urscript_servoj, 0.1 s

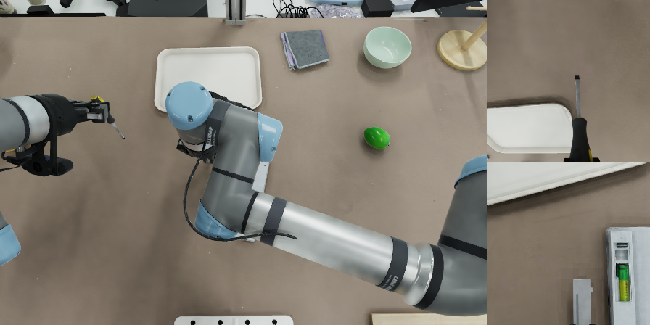R joints 28 -29 65 -84 103 82, 491 63 44, 10 -2 -100, -21 -98 0, 15. L joints -40 -101 -111 -126 -89 123, 546 284 202, 60 -22 -77, 22 97 -11, 24. Camera 190 -15 789, 36 -1 -93, -1 -100 1
servoj([0.4856, -0.5062, 1.1371, -1.4637, 1.7976, 1.4284]) # right
rq_move(211) # right
servoj([-0.6984, -1.7610, -1.9435, -2.1906, -1.5499, 2.1501]) # left
rq_move(186) # left

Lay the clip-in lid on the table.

servoj([0.4713, -0.4956, 1.1156, -1.4526, 1.7752, 1.4383]) # right
rq_move(255) # right
rq_move(255) # left
